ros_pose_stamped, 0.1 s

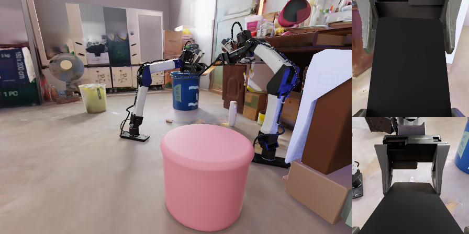R 221 -87 476, 29 87 -40, 94 -33 -2, 94. L 246 -14 440, -34 -94 -10, -94 34 2, 74. Camera -900 -239 512, 88 34 -32, 36 -93 0
right_pose: {position: {x: 0.2213, y: -0.0872, z: 0.4761}, orientation: {x: -0.687, y: -0.479, z: -0.440, w: 0.324}}
right_gripper: {position: 0.0936}
left_pose: {position: {x: 0.2462, y: -0.0142, z: 0.4397}, orientation: {x: 0.433, y: -0.600, z: 0.381, w: 0.554}}
left_gripper: {position: 0.0737}

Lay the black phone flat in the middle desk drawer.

right_pose: {position: {x: 0.2241, y: -0.0842, z: 0.4849}, orientation: {x: -0.682, y: -0.468, z: -0.457, w: 0.326}}
right_gripper: {position: 0.0533}
left_pose: {position: {x: 0.2463, y: -0.0142, z: 0.4397}, orientation: {x: 0.432, y: -0.600, z: 0.381, w: 0.555}}
left_gripper: {position: 0.0329}
